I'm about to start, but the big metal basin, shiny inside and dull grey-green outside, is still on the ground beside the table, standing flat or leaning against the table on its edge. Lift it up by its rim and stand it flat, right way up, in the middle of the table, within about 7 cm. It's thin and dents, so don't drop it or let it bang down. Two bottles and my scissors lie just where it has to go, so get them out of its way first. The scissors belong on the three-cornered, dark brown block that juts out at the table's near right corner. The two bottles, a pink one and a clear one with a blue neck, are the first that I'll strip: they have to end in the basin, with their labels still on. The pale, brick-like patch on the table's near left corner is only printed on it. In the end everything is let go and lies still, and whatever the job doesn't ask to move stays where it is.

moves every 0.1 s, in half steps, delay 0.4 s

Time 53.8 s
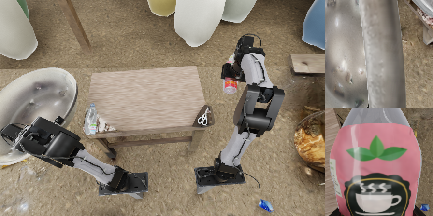C559 R583675393507593536598501478065 L368699337485583554574546451013

L563406557505518519490
L552418550505514519490
L525434536505508519490
L526438534505506519490
L532438535507508521490
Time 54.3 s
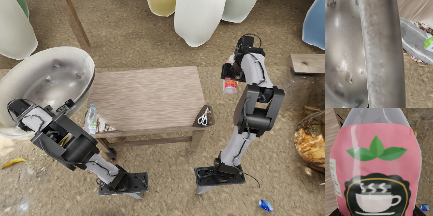C559 R583675393507593536598501478065 L385683350493582557563548439013

L543434538507510523490
L531438539511508524490
L539444540513510522490
L545454537511512520490
L556462534509512519490
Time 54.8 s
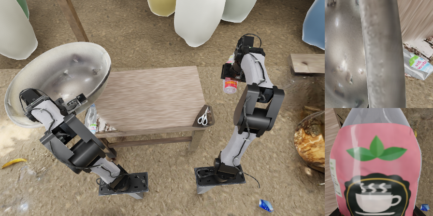C559 R583675393507593536598501478065 L399678354501584555555545430013

L543472526508508517490
L548482521506506515490
L550488519506506513490
L556490518506506513490
L540488520506502513490
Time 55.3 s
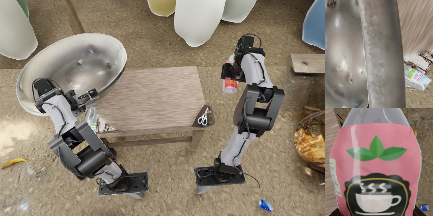C559 R583675393507593536598501478065 L414672359506582557542550424013

L543486522510504516490
L545486522512504516490
L553488523514504516490
L532484529516500516490
L534486531518502517490
